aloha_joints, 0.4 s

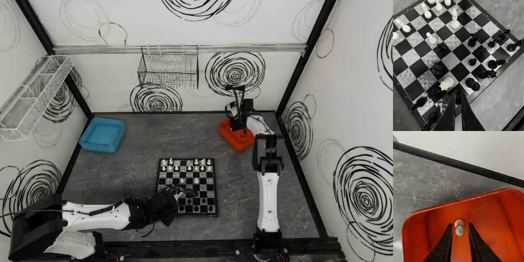R joints -1 143 118 -31 -11 -17, 611 -283 47, 56 20 -81, 33 -94 0, 26. L joints -66 80 33 -10 -15 -22, 163 33 46, 44 -37 -82, -65 -76 0, 10. Camera -135 -55 896, 64 -2 -77, -2 -100 0
[-1.150, 1.398, 0.569, -0.170, -0.253, -0.382, 0.11, -0.022, 2.488, 2.064, -0.549, -0.200, -0.301, 0.29]

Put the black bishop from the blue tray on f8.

[-1.150, 1.402, 0.569, -0.167, -0.254, -0.382, 0.06, -0.022, 2.503, 2.057, -0.551, -0.199, -0.301, 0.29]
